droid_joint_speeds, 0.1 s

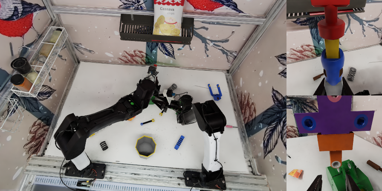R joints 18 130 53 78 -56 2, 409 -30 101, 28 96 -1, 96 -29 -3, 34. L joints -46 97 74 7 -30 -9, 417 -9 284, 93 -25 -26, -26 -97 -1, 18. Camera -92 14 935, 53 3 -85, 8 -100 1

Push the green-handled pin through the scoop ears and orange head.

[-0.02, -0.35, -0.69, 0.15, 0.54, 0.04, 0.68, 0.32, -0.16, 0.03, -0.10, 0.94, 0.31, 1.00]
